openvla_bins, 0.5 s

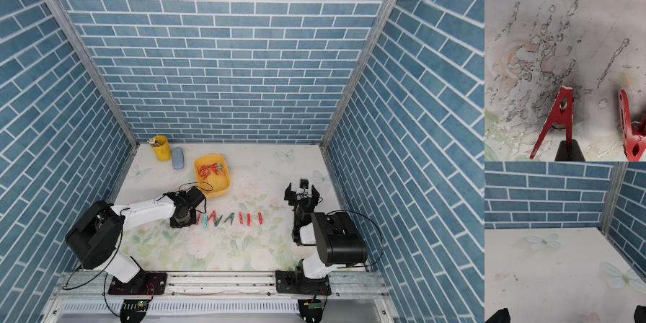R 265 113 890, 21 -65 73, 97 9 -20, 92. L -253 268 880, -16 47 87, 97 -6 21, 2. Camera 879, 1 -64 -77

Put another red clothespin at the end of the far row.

128 128 128 128 128 128 255 128 132 133 128 127 128 46
